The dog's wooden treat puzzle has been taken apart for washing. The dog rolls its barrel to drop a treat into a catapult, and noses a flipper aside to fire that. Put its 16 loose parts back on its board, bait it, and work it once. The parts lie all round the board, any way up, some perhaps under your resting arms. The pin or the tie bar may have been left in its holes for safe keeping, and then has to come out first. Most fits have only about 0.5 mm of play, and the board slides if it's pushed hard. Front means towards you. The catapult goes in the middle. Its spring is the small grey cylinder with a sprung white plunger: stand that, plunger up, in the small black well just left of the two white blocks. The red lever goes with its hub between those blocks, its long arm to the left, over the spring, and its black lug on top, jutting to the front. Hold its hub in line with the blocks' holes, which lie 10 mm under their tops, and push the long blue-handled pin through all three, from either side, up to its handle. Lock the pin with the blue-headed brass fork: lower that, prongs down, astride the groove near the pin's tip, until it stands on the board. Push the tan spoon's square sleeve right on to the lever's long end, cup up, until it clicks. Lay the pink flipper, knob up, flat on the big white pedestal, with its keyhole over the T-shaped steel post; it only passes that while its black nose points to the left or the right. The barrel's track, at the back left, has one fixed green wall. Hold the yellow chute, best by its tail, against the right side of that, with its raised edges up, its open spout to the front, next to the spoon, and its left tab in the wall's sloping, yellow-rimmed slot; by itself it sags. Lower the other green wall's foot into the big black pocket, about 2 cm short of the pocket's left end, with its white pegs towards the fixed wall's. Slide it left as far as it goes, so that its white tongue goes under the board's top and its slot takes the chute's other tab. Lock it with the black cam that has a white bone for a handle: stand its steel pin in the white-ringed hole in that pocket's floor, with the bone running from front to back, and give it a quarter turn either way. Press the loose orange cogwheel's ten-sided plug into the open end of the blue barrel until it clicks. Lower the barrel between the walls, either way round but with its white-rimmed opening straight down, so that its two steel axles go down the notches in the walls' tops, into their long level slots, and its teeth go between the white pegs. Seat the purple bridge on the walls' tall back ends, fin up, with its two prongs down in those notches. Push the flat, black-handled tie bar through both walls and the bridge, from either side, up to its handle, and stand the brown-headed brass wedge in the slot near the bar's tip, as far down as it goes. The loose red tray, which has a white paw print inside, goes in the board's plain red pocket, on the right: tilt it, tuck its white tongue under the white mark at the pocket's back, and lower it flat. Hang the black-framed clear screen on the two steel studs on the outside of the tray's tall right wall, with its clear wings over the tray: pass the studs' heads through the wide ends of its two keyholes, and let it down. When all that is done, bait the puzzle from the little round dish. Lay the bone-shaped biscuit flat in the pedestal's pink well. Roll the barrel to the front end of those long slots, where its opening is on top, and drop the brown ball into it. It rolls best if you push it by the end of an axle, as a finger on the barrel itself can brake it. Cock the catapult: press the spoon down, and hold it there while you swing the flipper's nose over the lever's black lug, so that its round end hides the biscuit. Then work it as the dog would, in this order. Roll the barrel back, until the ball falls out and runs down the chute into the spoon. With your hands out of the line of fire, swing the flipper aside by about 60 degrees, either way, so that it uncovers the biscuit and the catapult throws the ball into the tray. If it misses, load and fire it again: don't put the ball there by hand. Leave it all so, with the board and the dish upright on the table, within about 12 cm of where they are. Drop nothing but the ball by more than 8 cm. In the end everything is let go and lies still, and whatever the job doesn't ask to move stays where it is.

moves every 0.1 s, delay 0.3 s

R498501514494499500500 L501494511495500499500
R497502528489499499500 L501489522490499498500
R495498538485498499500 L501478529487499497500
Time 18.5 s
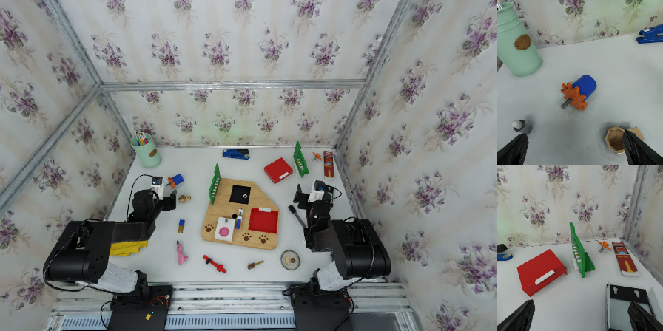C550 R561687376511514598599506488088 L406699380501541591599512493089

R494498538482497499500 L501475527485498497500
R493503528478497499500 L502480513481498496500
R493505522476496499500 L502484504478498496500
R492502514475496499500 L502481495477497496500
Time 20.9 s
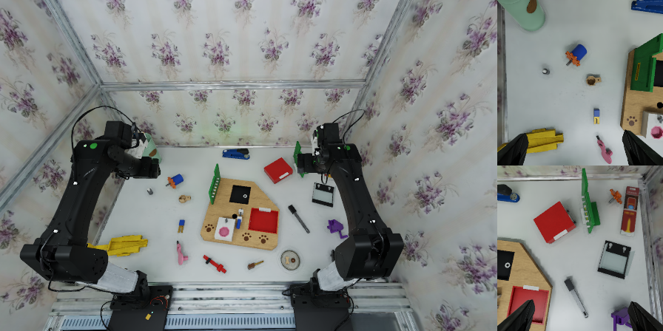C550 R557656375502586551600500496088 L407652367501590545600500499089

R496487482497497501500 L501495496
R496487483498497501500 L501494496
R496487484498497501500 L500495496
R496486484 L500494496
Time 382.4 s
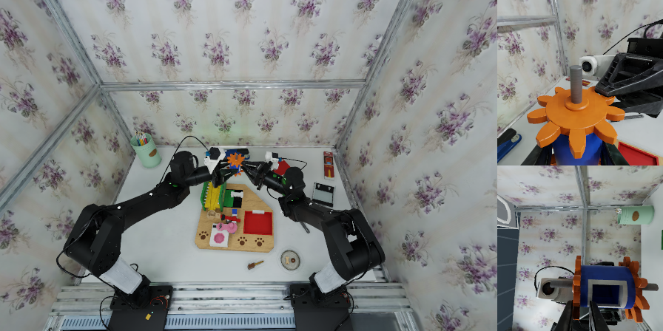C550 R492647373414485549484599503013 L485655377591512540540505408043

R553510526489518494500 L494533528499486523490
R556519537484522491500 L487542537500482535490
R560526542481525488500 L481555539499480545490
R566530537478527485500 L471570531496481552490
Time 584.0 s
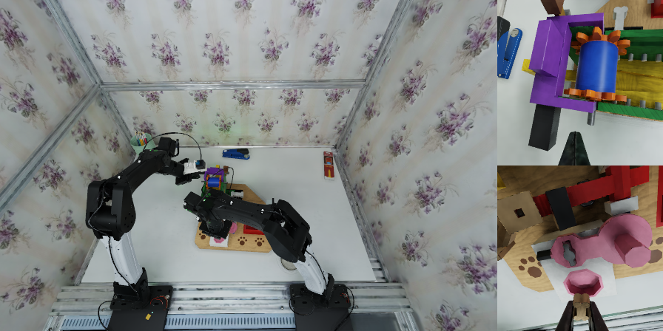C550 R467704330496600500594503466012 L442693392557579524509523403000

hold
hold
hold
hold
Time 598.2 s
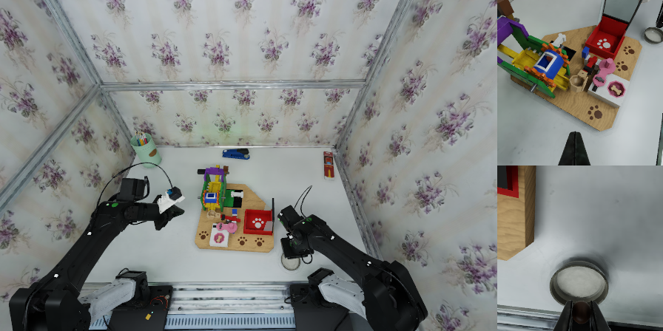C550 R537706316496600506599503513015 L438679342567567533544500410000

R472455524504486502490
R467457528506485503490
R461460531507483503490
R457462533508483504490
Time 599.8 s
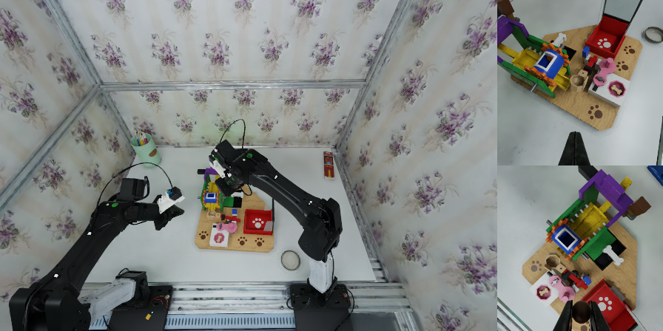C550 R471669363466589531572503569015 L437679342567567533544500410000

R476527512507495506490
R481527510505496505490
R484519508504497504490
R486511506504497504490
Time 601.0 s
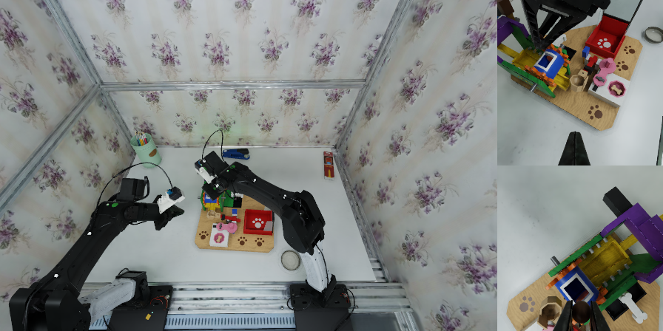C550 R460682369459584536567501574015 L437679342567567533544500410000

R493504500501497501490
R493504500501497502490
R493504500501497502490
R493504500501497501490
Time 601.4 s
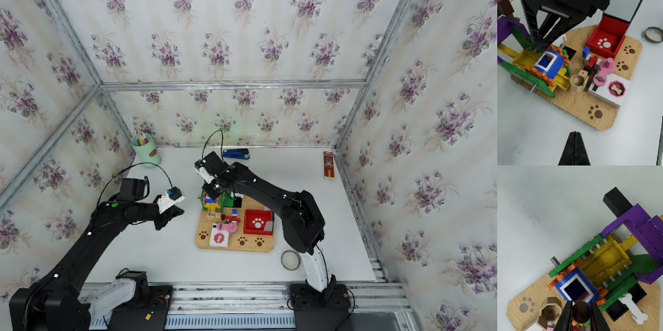C550 R459682369459584535567501575015 L437679342567567533544500410000

R493504501502497501490
R493504501502497501490
R493504501502497501490
R493504501502497501490
R493504501501497501490
R494504500
R495505500
R495504499
R496503499
R496503500
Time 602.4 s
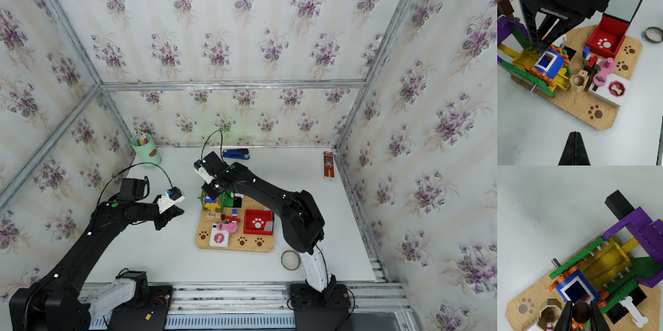C550 R459682369458584536565500576015 L437679342567567533544500410000

R496503500
R496503500
R496503500
R496506499
R496508499
R497510498
R498511499
R499510499
R499509500
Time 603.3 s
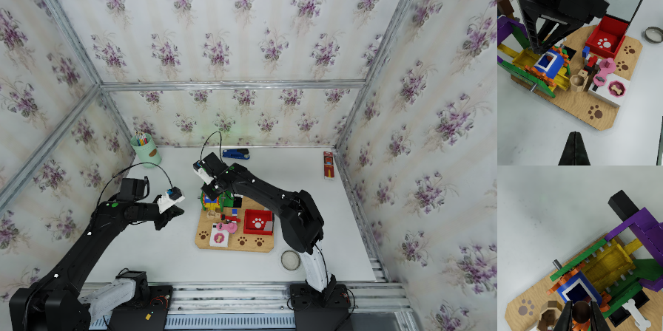C550 R458684369458583535565501576015 L437679342567567533544500410000

R499508500
R498508500
R499506500
R499504500
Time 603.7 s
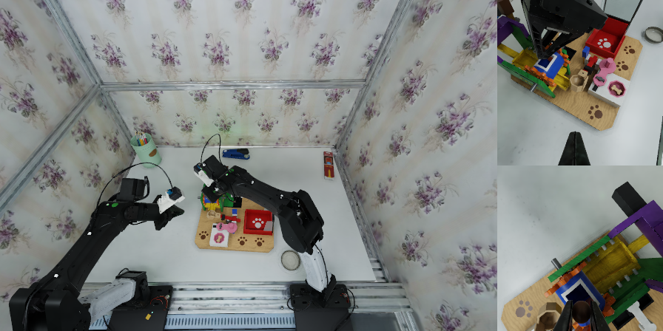C550 R458686369458584535565501576015 L437679342567567533544500410000

R499502500
R499502500
R499502499
R499502499
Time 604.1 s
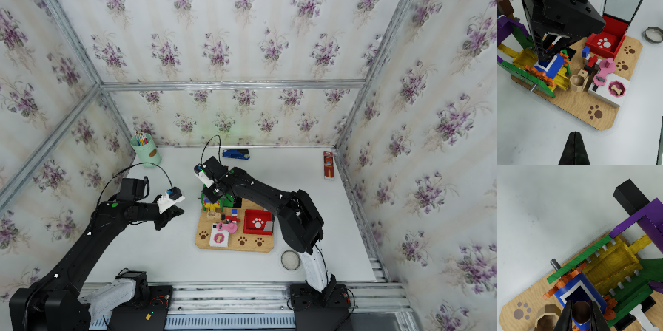C550 R458687369458583535565501576015 L437679342567567533544500410000

R499502499
R500502500
R500502500
R500502500
R500502500
R500502500
R500502499
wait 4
R500500500500500500514
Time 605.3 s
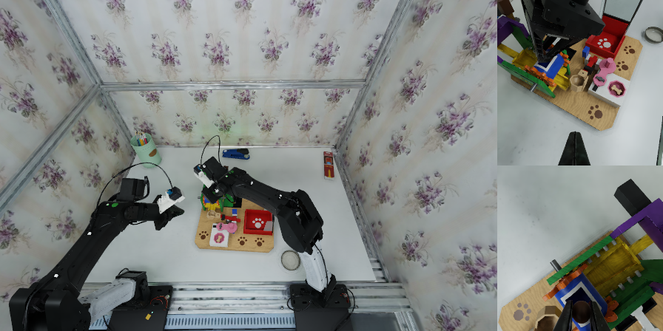C550 R458688369457583535565501576015 L437679342567567533544500410000

R500499500500500500510
R500499501500500500508
hold
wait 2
R504491497
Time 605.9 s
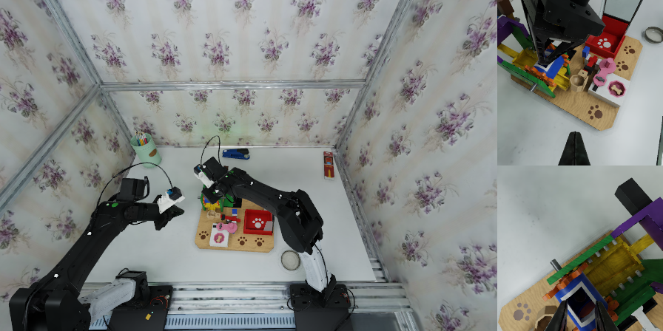C550 R458688369457583535565501576025 L437679342567567533544500410000

R508484494
R518471487500496499507
R528458480500492499507
R545456467500479499500
R559461456500469500500
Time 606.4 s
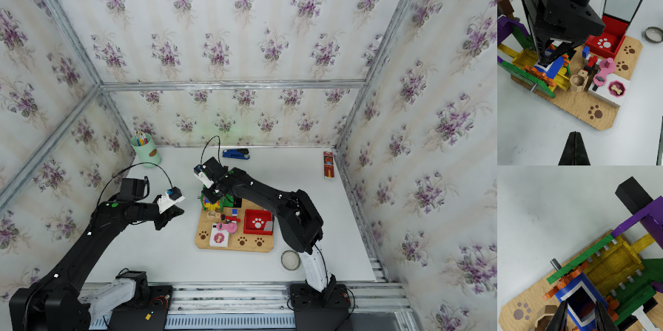C550 R458688368458584534564501577027 L437679342567567533544500410000

R562488451500464500500
R554511449500462502500
R538529450501464504500 L513509510
R527534457502468507500 L527519520500501501500
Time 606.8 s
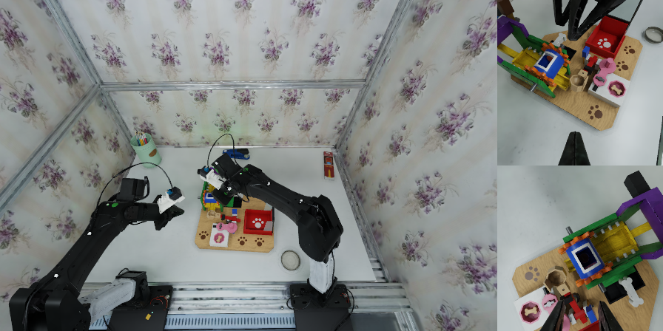C550 R473679358452585524546501589031 L437679342567567533544500410000

R512527469505475509500 L538526526
R504519481507482511500 L541527530
R491510493507488510500 L535520530504495500500
R484506500507493509500 L531516529506494499500
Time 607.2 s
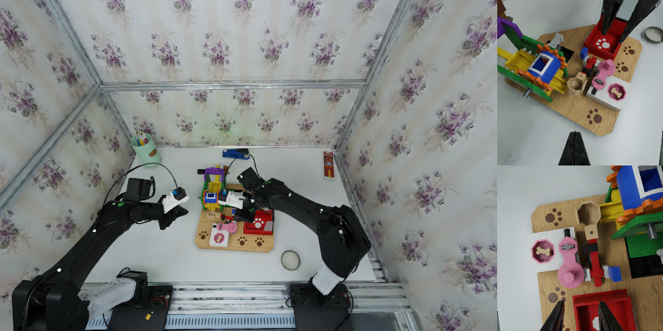C550 R487695342449586503517506598031 L444685344567569528541497409000

R484497505506496508500 L525513527506495498500
R490498503503498505500 L521512524506496498500
R495499499 L514506519505497499500
R498498497 L509501513505497499500
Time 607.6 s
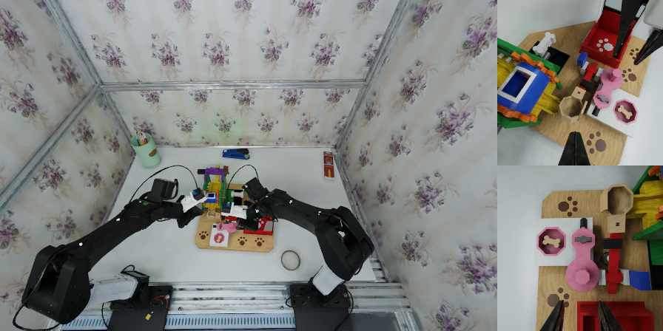C550 R485700341443582504508501600031 L454693349566569528542497409000

R499499496 L505498510504498499500
R500499495 L504498507503499499500
R500499495 L503499505
R500499495 L503500504
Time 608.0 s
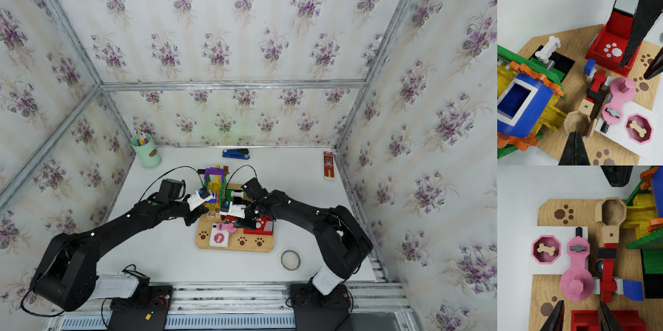C550 R484700342442581505508499600031 L457694352566568531544498410000

R500499495 L503500504
R500499495 L503500504
R500499495 L503500504
R500500495 L503500504
R501500496 L503501504
R501499498 L502501503
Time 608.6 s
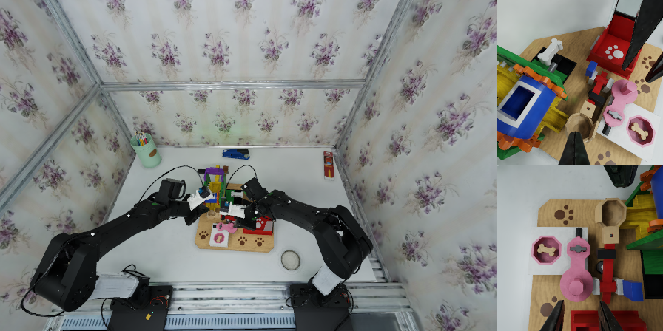C550 R483700342442581505507500600031 L457694353567567532544499410000

R501498499 L501500501
R501498499 L501500501
R501498499
R501498499
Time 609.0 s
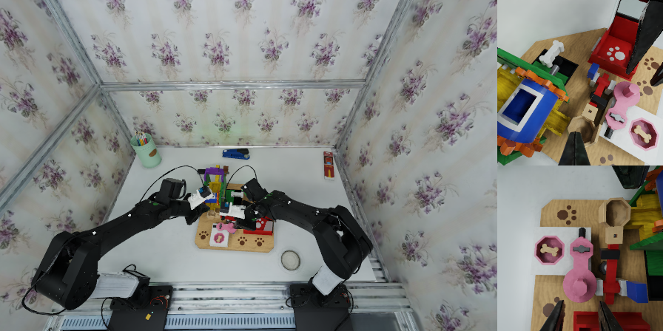C550 R483700341441581504507500600031 L458694354567567533544499410000

R501498499
hold
hold
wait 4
R500498501
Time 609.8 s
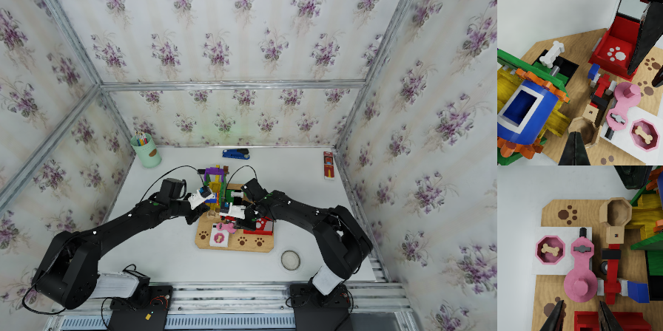C550 R483700341442581503507501600031 L458694354567567533544500410000

R500498501
R500498501
R500498501
R498501500 L500505499
R496504499 L501511499
R494506499500502500500 L501516498
R492506500 L501518499
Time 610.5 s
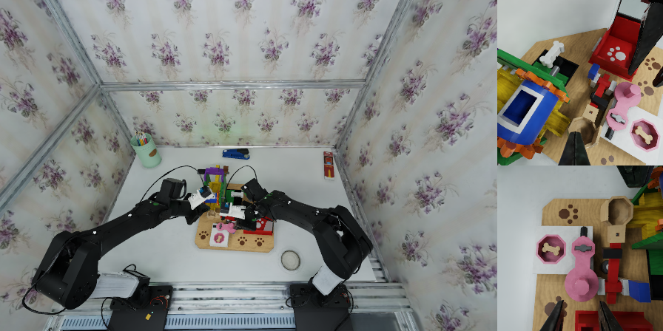C550 R484700340442581503507501600031 L458694354567567533544500410000

R492506503501503501500 L499515500500500501500
R493508505502504501500 L497514500
R493511505502504500500 L495515499500500501500
R493512506502503499500 L492518498499500502500
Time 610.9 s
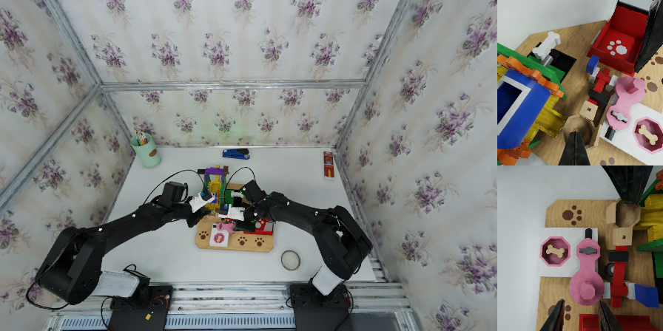C550 R482700339441581502506502600031 L458700353566568532544499410000

R493512507502503499500 L492519497498500502500
R494514508501503499500 L491519497498500502500
R494516507501503498500 L491518497498499502500
R494516507501503498500 L492517497
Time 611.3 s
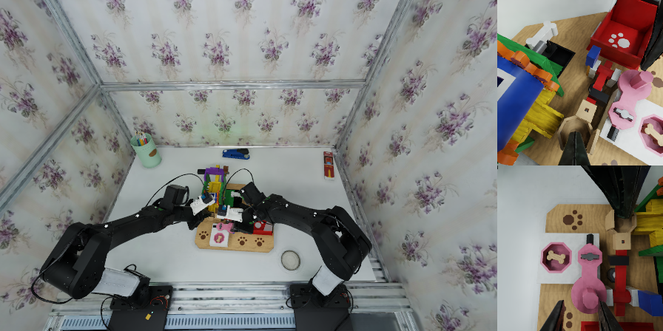C550 R480701339440580503507501600031 L458705352566569531544498410000

R496514506501503498500 L492517497498500502500
R498512506501503498500 L492518497498500502500
R499511506501503498500 L493514497498500502500
R499510506501502498500 L493513496
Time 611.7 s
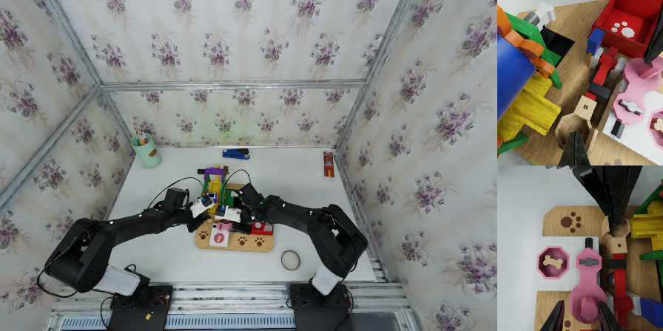C550 R479703339440580503508501600031 L456709351565570530545497411000

R500511505501502498500 L493512496498500502500
R500511505501502497500 L493514495497500502500
R500511505501502497500 L492515494497500503500
R500510505501502497500 L492516493496499503500
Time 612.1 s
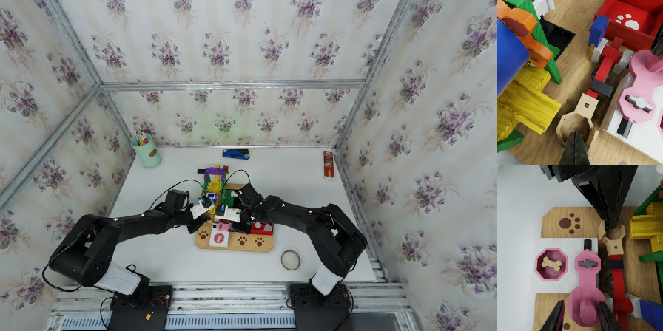C550 R478703339439579504508501600031 L456712351565570530545497411000

R500510505501502498500 L491518492496499503500
R500510505501502498500 L490518491495499504500
R500510505500502498500 L490518490494499504500
R500510505500502498500 L489518489493499505500
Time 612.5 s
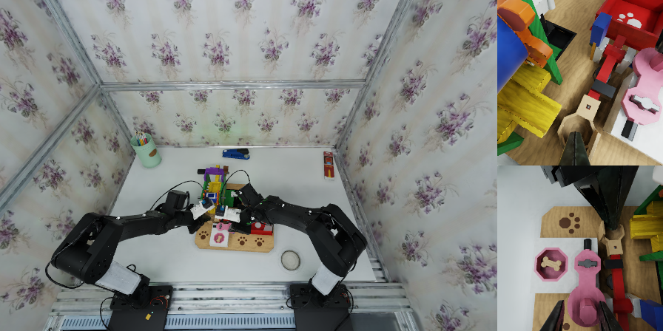C550 R478703339440580504508501600031 L456713352565569531544499410000

R500510505501502498500 L489518489493499505500
R500510505500502498500 L488517489493499505500
R500510505500502498500 L488517489493499505500
R500510505500502498500 L488517489493498505500
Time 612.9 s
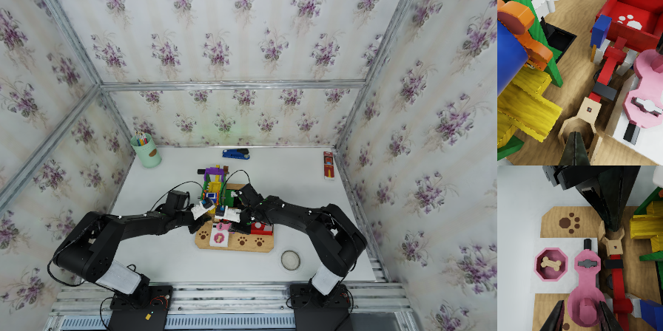C550 R478703339440580504508501600031 L457713353566568532544499410000

R500510505501502498500 L488517489493498505500
R500510505501502498500 L488517489493498505500
R500508504 L488517489493498505500
R500506504 L488517489493498505500
R500506504 L488517489493498505500
R500506503 L489517488492498505500
